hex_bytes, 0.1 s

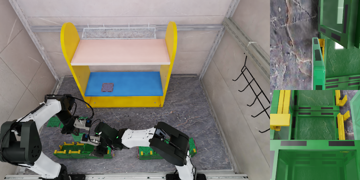R -230 811 281, -74 67 0, 0 0 100, 81. L -326 791 345, 18 96 -21, 0 -21 -98, 6. Camera 888, -1 77 64, 100 1 0

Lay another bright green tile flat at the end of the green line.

8C08197CF7E589B7D94617FD80C7ED7E87F87FBFFF
